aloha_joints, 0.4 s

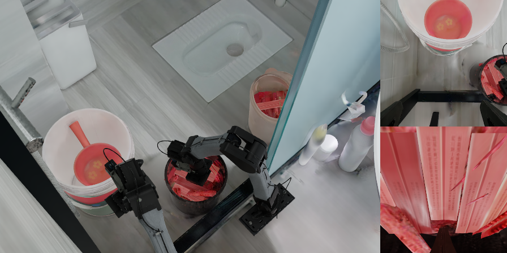R joints 22 109 58 -49 1 -1, 244 -125 174, -16 -8 -98, 38 -93 1, 1. L joints -15 77 98 -84 -8 -14, 273 167 506, 49 1 -87, 1 -100 0, 92. Camera -224 349 1874, 35 -31 -89, -66 -75 0
[-0.266, 1.338, 1.717, -1.462, -0.134, -0.243, 1.00, 0.379, 1.898, 1.009, -0.863, 0.009, -0.010, 0.01]

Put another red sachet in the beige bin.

[-0.266, 1.338, 1.717, -1.462, -0.134, -0.243, 1.00, 0.372, 1.666, 0.892, -0.756, 0.002, -0.017, 0.02]
